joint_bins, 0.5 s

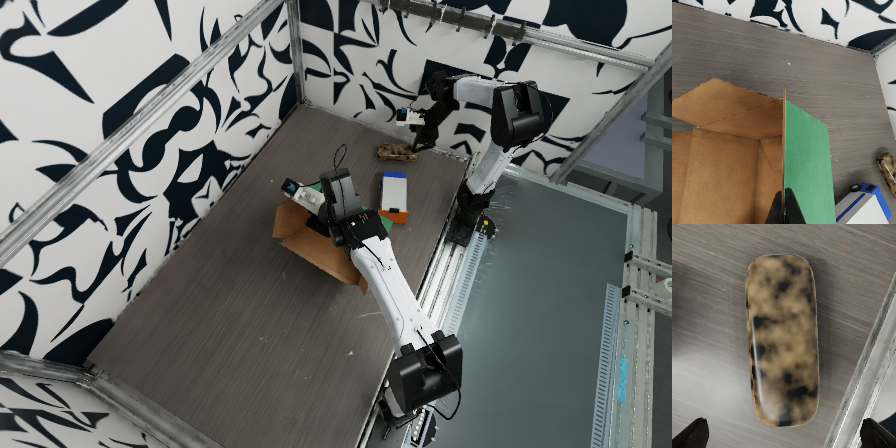R joints -45 89 60 -50 -19 -65, 252 -480 89, 36 11 -93, 36 -93 3, 90. L joints -43 94 92 -40 -9 -41, 364 12 274, 64 -38 -66, -11 -90 41, 2. Camera 127 384 944, 22 -45 -87, -90 -44 0

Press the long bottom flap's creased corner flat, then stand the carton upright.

126 138 135 126 131 116 251 128 128 129 127 128 128 0
